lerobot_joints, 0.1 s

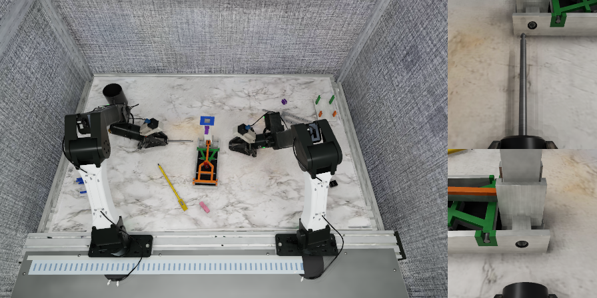R joints 12 124 61 7 -62 -53, 375 -71 16, 7 92 -39, 100 -7 1, 29. L joints 7 133 88 -57 59 105, 395 202 21, -1 -87 -50, -100 2 -2, 29. Camera -144 -15 923, 48 -2 -87, -1 -100 2
{"right_j1.pos": 12.4, "right_j2.pos": 123.8, "right_j3.pos": 60.6, "right_j4.pos": 7.3, "right_j5.pos": -62.3, "right_j6.pos": -52.9, "right_grip.pos": 32, "left_j1.pos": 6.8, "left_j2.pos": 133.1, "left_j3.pos": 87.9, "left_j4.pos": -57.0, "left_j5.pos": 59.3, "left_j6.pos": 105.2, "left_grip.pos": 31}

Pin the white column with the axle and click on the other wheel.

{"right_j1.pos": 12.8, "right_j2.pos": 124.5, "right_j3.pos": 61.1, "right_j4.pos": 8.2, "right_j5.pos": -63.8, "right_j6.pos": -52.1, "right_grip.pos": 0, "left_j1.pos": 6.1, "left_j2.pos": 132.0, "left_j3.pos": 87.6, "left_j4.pos": -58.3, "left_j5.pos": 57.4, "left_j6.pos": 105.3, "left_grip.pos": 0}
